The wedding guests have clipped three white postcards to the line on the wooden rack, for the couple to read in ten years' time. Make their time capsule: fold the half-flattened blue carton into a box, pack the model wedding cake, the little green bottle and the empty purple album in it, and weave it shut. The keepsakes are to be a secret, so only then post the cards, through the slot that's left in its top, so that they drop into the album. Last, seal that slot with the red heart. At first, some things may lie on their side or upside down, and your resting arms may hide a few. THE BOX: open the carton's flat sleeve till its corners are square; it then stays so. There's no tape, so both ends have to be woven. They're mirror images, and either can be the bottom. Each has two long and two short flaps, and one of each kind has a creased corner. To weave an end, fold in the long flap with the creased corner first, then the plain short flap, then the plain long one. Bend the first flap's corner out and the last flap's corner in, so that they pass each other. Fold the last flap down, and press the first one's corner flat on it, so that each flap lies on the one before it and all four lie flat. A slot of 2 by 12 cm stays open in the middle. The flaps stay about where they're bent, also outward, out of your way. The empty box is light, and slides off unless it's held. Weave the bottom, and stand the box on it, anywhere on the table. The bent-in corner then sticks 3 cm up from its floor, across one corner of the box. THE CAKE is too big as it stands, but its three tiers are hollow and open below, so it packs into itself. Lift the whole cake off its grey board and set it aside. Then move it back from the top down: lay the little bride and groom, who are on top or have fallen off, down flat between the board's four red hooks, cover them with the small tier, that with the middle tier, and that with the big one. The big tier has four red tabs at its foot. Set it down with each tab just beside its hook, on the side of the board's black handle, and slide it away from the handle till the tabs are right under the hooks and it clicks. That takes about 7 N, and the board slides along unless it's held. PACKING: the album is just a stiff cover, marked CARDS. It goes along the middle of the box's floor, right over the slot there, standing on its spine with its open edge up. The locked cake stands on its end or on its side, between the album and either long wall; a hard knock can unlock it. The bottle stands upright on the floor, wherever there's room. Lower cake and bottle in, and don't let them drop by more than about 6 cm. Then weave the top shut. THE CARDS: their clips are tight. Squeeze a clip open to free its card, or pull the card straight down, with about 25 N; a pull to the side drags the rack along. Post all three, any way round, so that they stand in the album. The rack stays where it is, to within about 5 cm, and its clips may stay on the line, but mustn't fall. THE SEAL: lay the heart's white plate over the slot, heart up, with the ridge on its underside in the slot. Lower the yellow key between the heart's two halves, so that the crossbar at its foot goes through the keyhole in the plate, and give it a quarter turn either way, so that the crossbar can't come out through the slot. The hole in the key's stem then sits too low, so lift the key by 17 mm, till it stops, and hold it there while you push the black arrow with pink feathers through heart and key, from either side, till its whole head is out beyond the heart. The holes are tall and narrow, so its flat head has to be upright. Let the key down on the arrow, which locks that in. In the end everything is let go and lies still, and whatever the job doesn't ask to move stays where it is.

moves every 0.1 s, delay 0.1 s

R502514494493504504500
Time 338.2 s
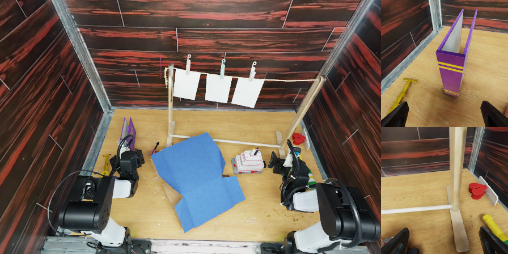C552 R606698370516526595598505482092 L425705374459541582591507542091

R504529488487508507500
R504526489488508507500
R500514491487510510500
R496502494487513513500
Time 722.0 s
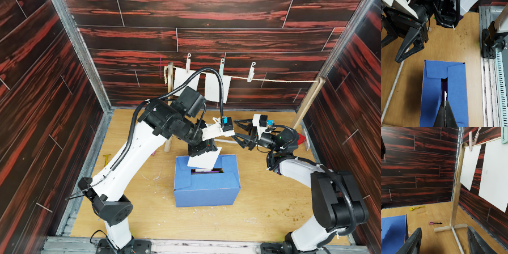C552 R540650373408484535536497593060 L523640337563577506508502400001

R507498542499515507500 L506517502498502506499
R507498545499515507500 L505516500497501505499
R507501540498514506500 L505517500497501505499
R502503532498506505500 L504516500497501505499
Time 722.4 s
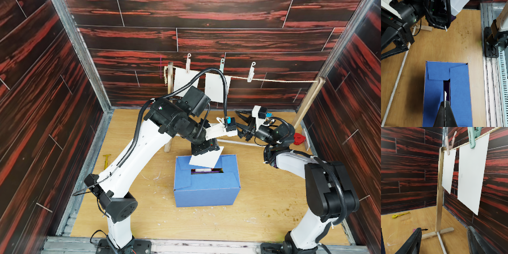C552 R542648384414480546548497588060 L524641338563578506506502400001

R497504526497500504500 L504516501497500505499
R493506521496495503500 L503515501497500505499
R493508515496494503500 L503514500497500504499
R495508510497495502500 L503513500497500504499
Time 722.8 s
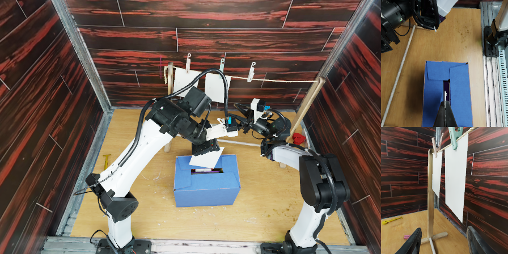C552 R541647392414477545547498588060 L525642338562579505506502400001

R497508508498497502500 L502512500497500503499
R499508508 L501510500498500503499
R500508509 L500505500
R501508511 L499503499
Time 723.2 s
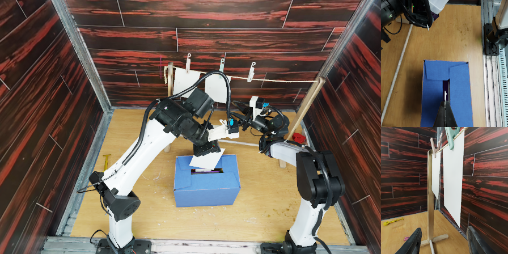C552 R540646394413476544545498589060 L525644338560580504506500400001

R501509508 L500503499
R501510506
R501511504
R501511504
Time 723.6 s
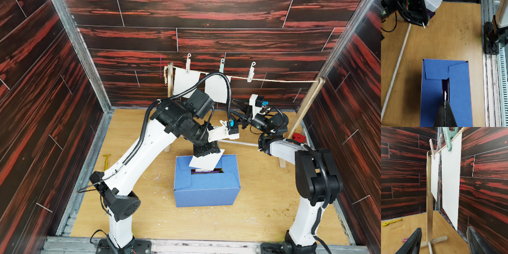C552 R540646395413476543545497589060 L525645338559581503506500400001

R501511504
R501511504
R501510503
R501506502
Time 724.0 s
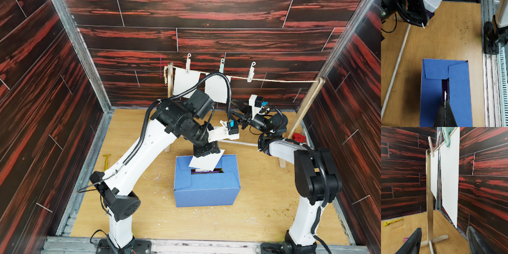C552 R540648396413477543544500590060 L525645338559581503506500400001

hold
hold
hold
hold
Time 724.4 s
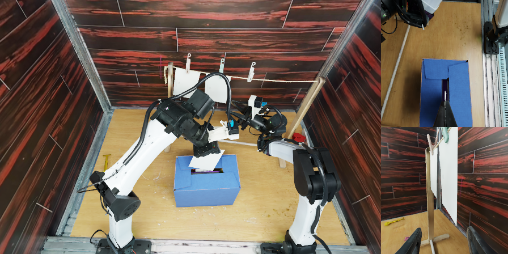C552 R540648396413476543544500590060 L525645338559581503506499400001

hold
hold
L500496503501497491499
L500494504501495484499
L500493503502495484499
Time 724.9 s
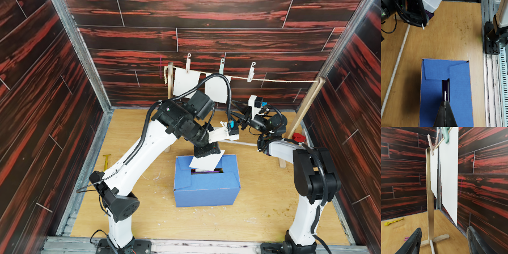C552 R540648396413476543544500590060 L525650337559581501507497400001

L503481505505496484499
L506483505504498488499
L505492504502499492499
L502496502501499494499
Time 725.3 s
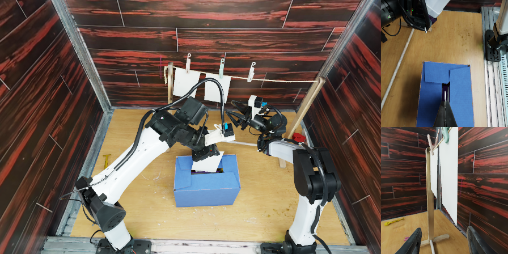C552 R540649396413476543544500590060 L526649338567574506509499400001

L500495500501499495499
L499493499501500495499
L498491499502500494499
L498492498502500495499
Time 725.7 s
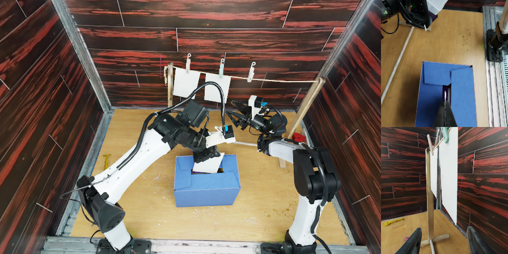C552 R540649396413476543544500590060 L526652338567574505510498400001

L499493497502500495499
L501492496502500495499
L502492495502501495499
L502491494501501496499
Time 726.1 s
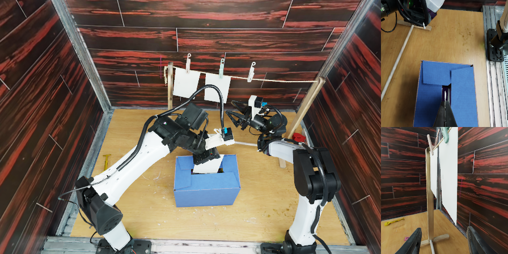C552 R540649396413476543544500590060 L526655338567574505510499400001

L501492496501501496499
L500494495501501496499
L500496495501501496499
L499495496502500496499
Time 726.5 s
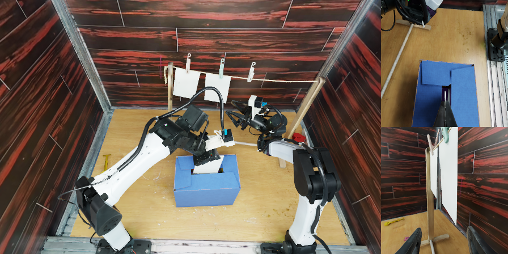C552 R540649396413476543544500590060 L526657338567574505509498400001

L500493498503500496499
L499493499503499496499
L499491499503499496499
L499493499502499497499
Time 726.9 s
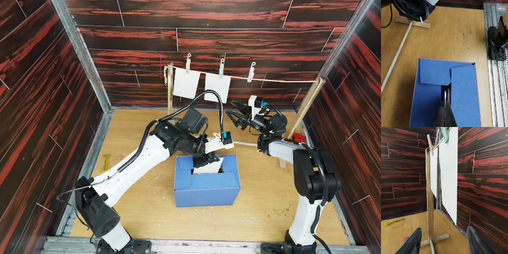C552 R540649396413476543544500590060 L526659338567574505509499400001

L500494499502499497499
L499495499502499497499
L499497498502500497499
L499496499503500497499
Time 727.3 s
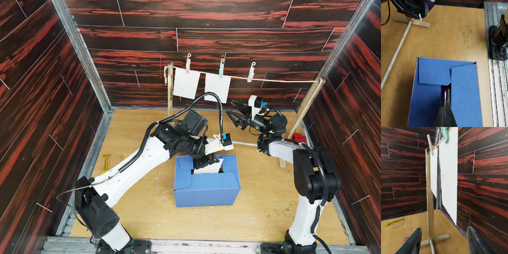C552 R540649396413476543544500590060 L526661338567574505509498400001

L499494499503499497499
L498494500503499496499
L497494501502499495499
L496494502502499495499
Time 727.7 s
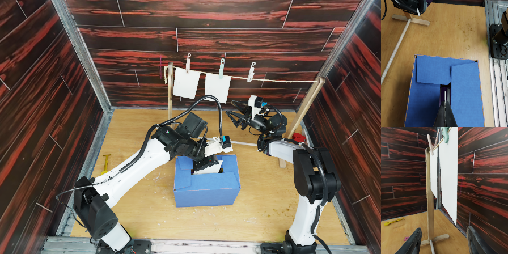C552 R540649396413476543544500590060 L526664337567574505509498400001

L497494502502499494499
L497493501502499493499
L497492501502499493499
L498491501502499492499
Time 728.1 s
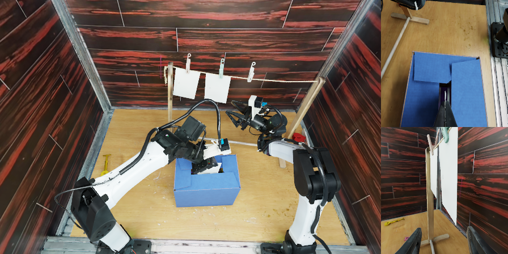C552 R540649396413476543544500590060 L525667337568573505510498400001

L498492501502500491499
L498492501502500491499
L498492501502500491499
L498491501502500491499
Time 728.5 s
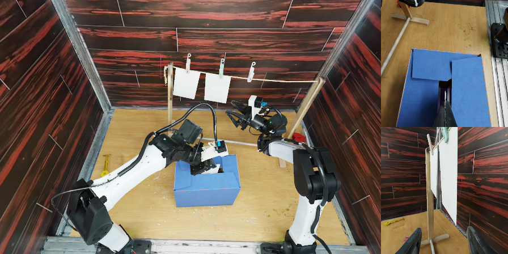C552 R540649396413476543544500590060 L524670337571570506510498401001

L498491501502500491499
L498491501502500491499
L499491501502500491499
L499491500502500491499
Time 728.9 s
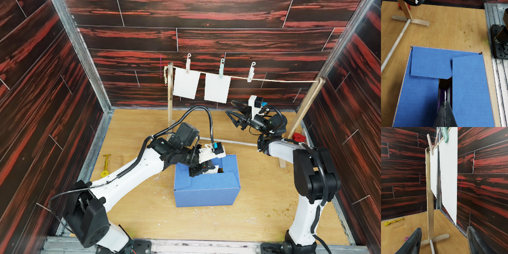C552 R540649396413476543544500590060 L524672337574567506510498401001

L499488501502500492499
L500486501502500493499
L502485501503500495499
L504487500503501497499
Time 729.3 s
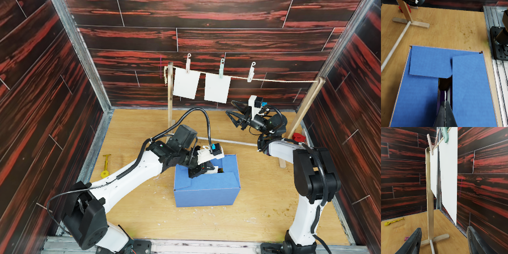C552 R540649396413476543544500590060 L524673337576565506510498400001

L503488499502501498516
L502488500502501498516
L501488501502500498512
L501488501
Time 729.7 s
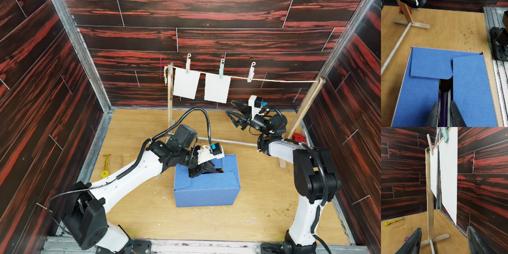C552 R540649396413476543544500590060 L524673337576565506510498400015

L501488501
L501488501
L501489501
L501491500
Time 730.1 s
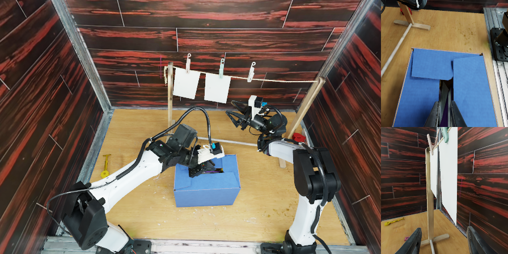C552 R540649396413476543544500590060 L524671337576564507510499400016

L500494499
L500496499
L499497499
hold
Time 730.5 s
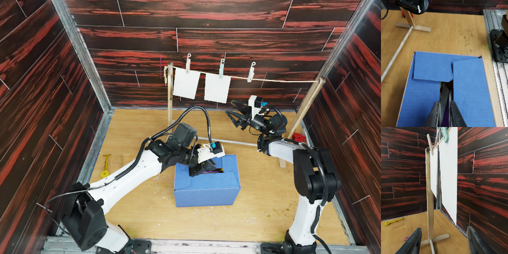C552 R540649396413476543544500590060 L524670337577564507510500400016

hold
hold
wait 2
R500497505503495501500 L492489499
R499494510504490503500 L485479498
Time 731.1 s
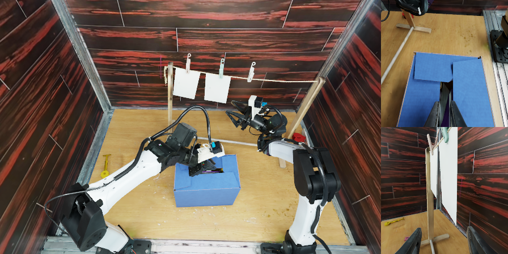C552 R540649396413476542544500590060 L524669337577564507510500400016

R499493510504489503500 L485477498
R493491506503491502500 L488484498
R487486501503493502500 L494496497
R488484499504495501500 L497505498498503501500
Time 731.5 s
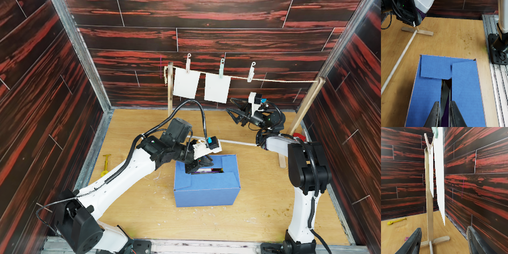C552 R540649401410474536537500593060 L521662337577563509511500401016

R485488500503496501500 L498505499
R483493500501497501500 L499504501
R482495501 L500503502
R484496502 L500503502
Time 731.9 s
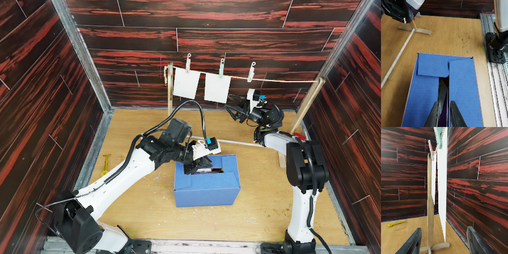C552 R536646401409472532534497594060 L520663336577563507510499400016

R490496503 L501503502
R492496505 L501504501
R491496506 L501503501
R489496506
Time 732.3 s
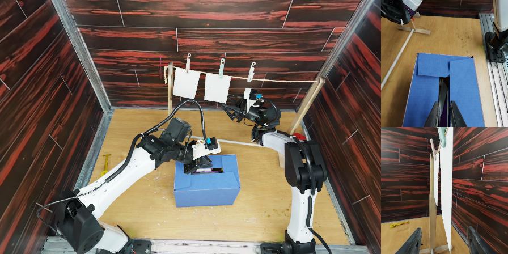C552 R534645402409472531533498594060 L520663336577563506508499400016

R488496505
R491496504
R495497504
R497497504
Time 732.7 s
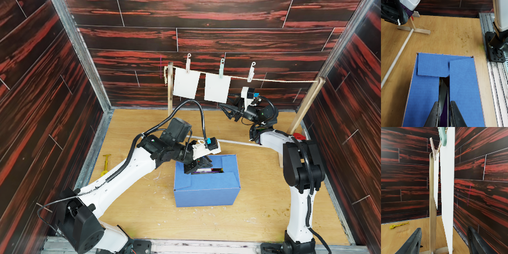C552 R532645402409473531533498595060 L520663336577563506508499400016

R497497504
R497497503501501501460
R497497503501501501460
R497498502501501500460
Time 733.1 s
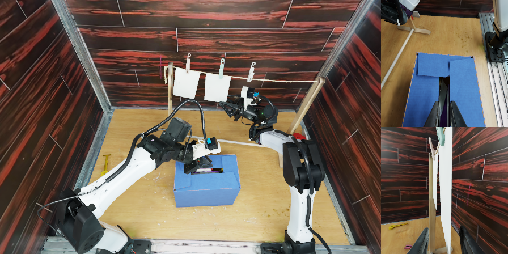C552 R532644403409472531533498594020 L520663336577563506508499400016

R498498501500501500479
R499499500500501500494
hold
hold
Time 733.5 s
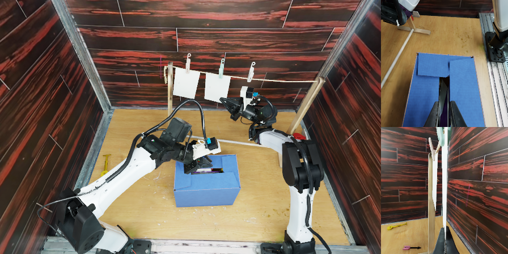C552 R531644403409472532534497594001 L520663336577563506508499400016

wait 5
R500509500
R499519501
R499533502
R498548502
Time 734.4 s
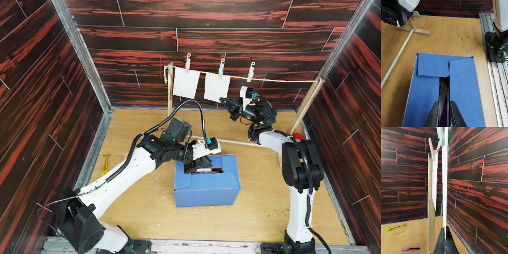C552 R531644403410471533535497594001 L520663336577563506508499400016

R498562503
R498562502496497497500
R497576502493495495500
R496574500491494492500
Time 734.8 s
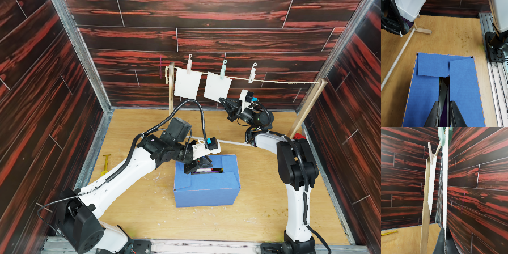C552 R531645404414461534540491591001 L520663336577563506508499400016

R495574501489493491500
R494574501487492489500
R493574501487492488500
R493574501486492488500
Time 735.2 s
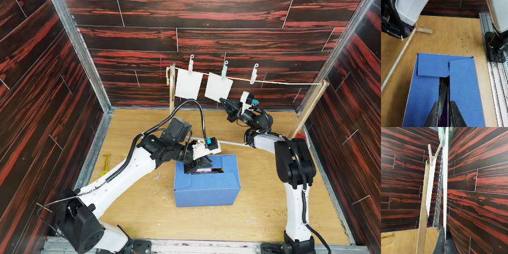C552 R531645403416458534541489590001 L520663336577563506508499400016

R493573501486492488500
R493573501486492488500
R493573501486492488500
R493573501486492488500
R493573501486492488500
R493573501486492488500
R493573501486492488500
R493573501486492488500
R500500500500500500500
hold
R500503501
R502504502
R501507501
R501510501
R501513501
R501516501
R501519501
R501519501
R501519501
R501519501
R501519501
R501519501
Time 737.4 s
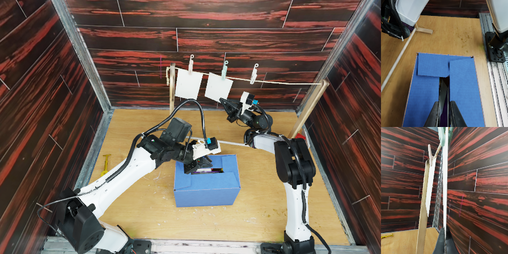C552 R531645404416457534542489590001 L520663336577563506508499400016

R500519501
R499519501498499498500
R498519501497498497500
R498519501497498497500
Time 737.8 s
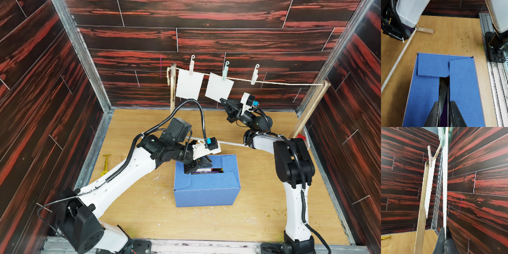C552 R532645403418455534543488589001 L520663336577563506508499400016

R497518502496498496500
R497518501496498496500
R497518501496498496500
R496533502495498493500
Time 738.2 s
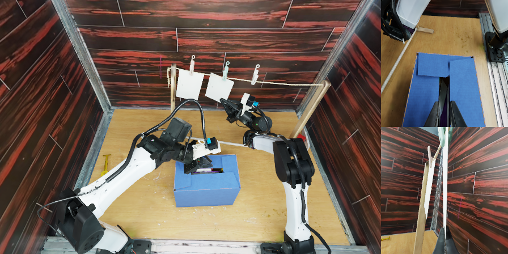C552 R532645403418454534544488589001 L520663336577563506508499400016

R495548503494498490500
R494563503493497488500
R494563503492497487500
R492576504490496484500
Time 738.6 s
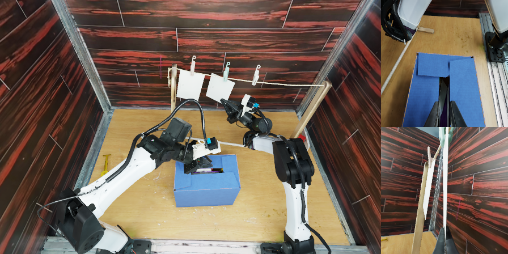C552 R532648403418455535545487588001 L520663336577563506508499400016

R492580503490496484500
R496548500497497489500
R499513497505498493500
R501510498506499495500
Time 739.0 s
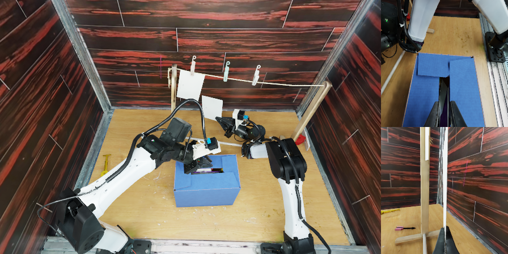C552 R530677404411474537540495592001 L520663336577563506508499400016

R501518498505499496500
R501514499504499497500
R501504499504500498500
R501465499508500503500
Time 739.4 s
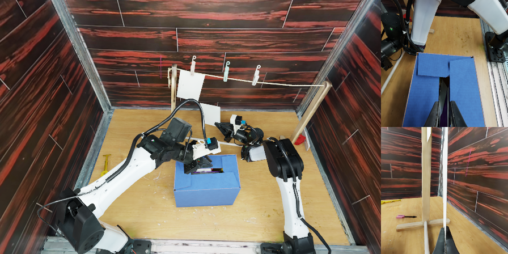C552 R529687404409479537539496592001 L520663336577563506508499400016

R502435500510500507500
R502413500511500509500
R503415500512501509500
R503421500512501508500
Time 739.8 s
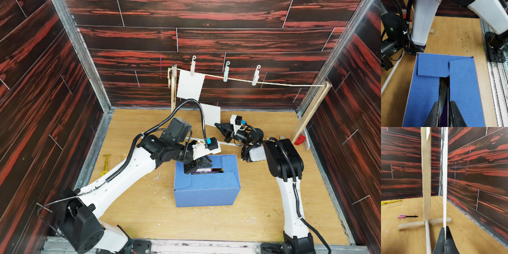C552 R530681404410477537538496592001 L520663336577563506508499400016

R504417500511502509499
R504431500509501507500
R504436500510501507500
R504443499510501506500
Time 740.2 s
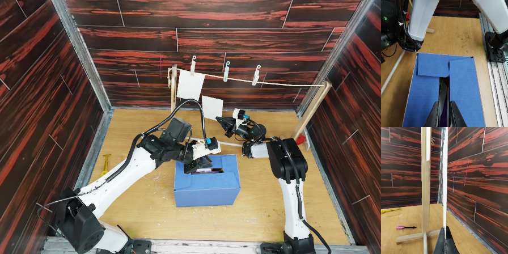C552 R530673404411473536539495592001 L520663336577563506508499400016

R503450498509501505500
R503452498509502504500
R503452498509502504500
R503455498509502504500
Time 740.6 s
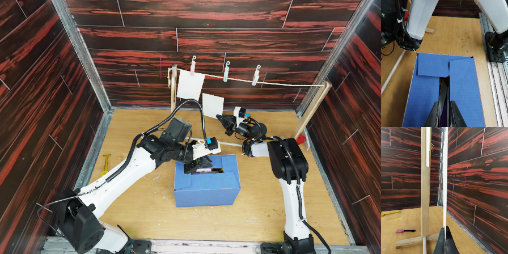C552 R530669404411471536539494592001 L520663336577563506508499400016

R502467498507501503500
R501484499503500502500
hold
R500506501
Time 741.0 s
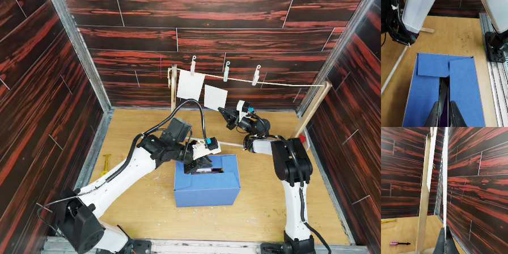C552 R531659404413466535540489591001 L520663336577563506508499400016

R500506501
R500506501
R499506500
R499506500
R500506501
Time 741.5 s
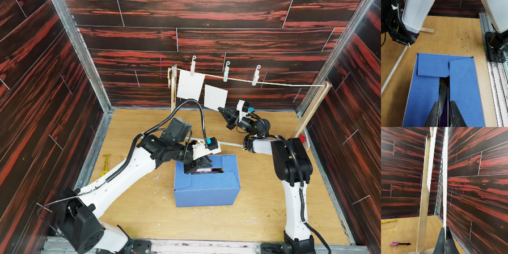C552 R531659404413466535540489591001 L520663336577563506508499400016

R500506501
R500506501
R499506501
R499506501
R499506501
R500505501
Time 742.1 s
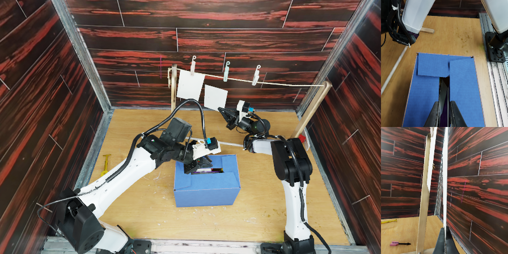C552 R531659404413466535540490591001 L520663336577563506508499400016

R500503500
hold
hold
hold
R502505496495503494500 L493493498504502502520
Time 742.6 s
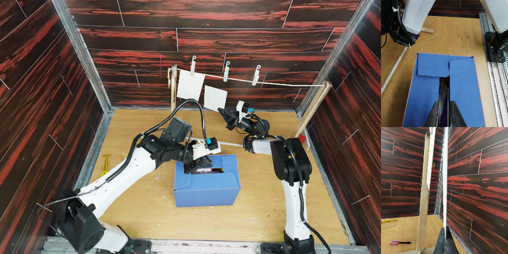C552 R531660404413466535540490591001 L520663336577563506508499400016

R504511492491506489500 L487486495507505504520
R508508482487507486500 L482472497511506503525
R511491473490508486500 L480462498514507502515
R512482470493507488500 L480459498515507501508
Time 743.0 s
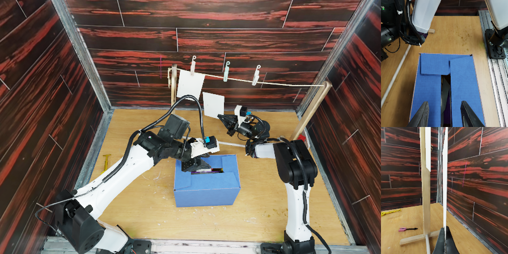C552 R532667399411482543543500590001 L517657338576564508505507400049

R513486467492507488500 L480457495515507500500
R514496467489507487500 L480457493515507500500
R515503467487507486500 L481458493514507500500
R516502464487507486500 L481457492514507499500
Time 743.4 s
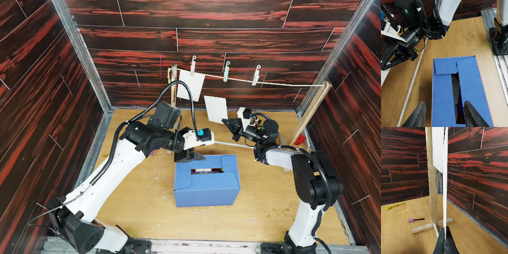C552 R535664388413496549549503587001 L512643340577562515501522402049

R517501460486506485500 L482457492513508499500
R516503459486506485500 L483462492512508499500
R515503457486505485500 L490468496510506499500
R515507454485504485500 L497478502508504499500
